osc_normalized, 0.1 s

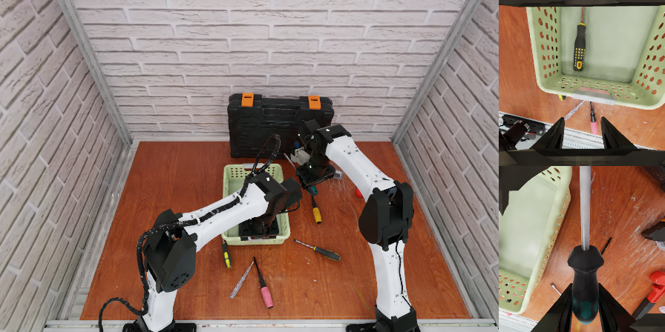R 424 -136 119, 7 7 -100, 48 -88 -3, 31. L 237 50 129, 7 17 -98, 14 -98 -15, 51. Camera -129 64 891, 64 0 -77, -1 -100 0

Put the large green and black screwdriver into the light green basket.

[-0.038, 0.081, 0.022, 0.020, 0.003, -0.018, 1.00, -0.081, -0.018, -0.019, -0.026, 0.011, 0.021, -0.11]
